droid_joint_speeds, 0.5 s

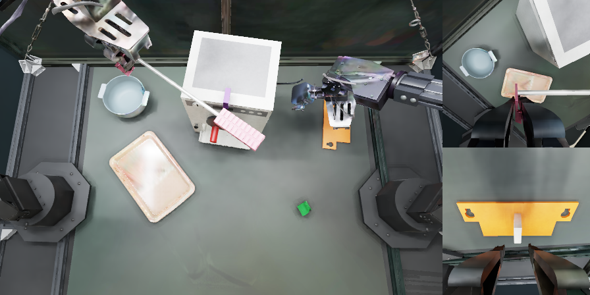R joints -44 4 28 -20 78 -28, 236 -313 65, -5 -43 -90, 99 -11 0, 29. L joints 39 5 -24 -2 111 -14, 227 172 318, -9 -1 -100, -59 -81 6, 2. Camera -5 0 703, 22 2 -98, 1 -100 -1

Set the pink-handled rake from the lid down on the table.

[0.01, -0.01, 0.00, 0.00, 0.00, 0.00, 0.46, -0.43, -0.54, 0.90, -0.06, -0.97, 0.27, 1.00]
